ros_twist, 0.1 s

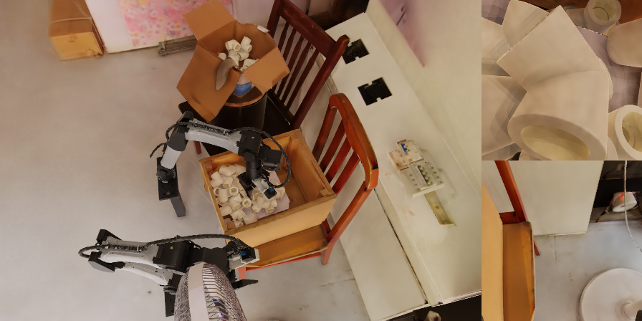R 269 -280 308, 85 -3 -53, -4 -100 0, 93. L 341 18 167, -1 -32 -95, -90 -41 15, 48. Camera 194 -527 1348, 9 50 -86, 99 -17 0

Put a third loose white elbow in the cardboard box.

right_twist: {linear: {x: 0.000, y: 0.000, z: 0.000}, angular: {x: 0.00, y: 0.00, z: 0.00}}
right_gripper: {position: 0.093}
left_twist: {linear: {x: 0.005, y: -0.004, z: 0.003}, angular: {x: -0.01, y: -0.01, z: -0.03}}
left_gripper: {position: 0.043}
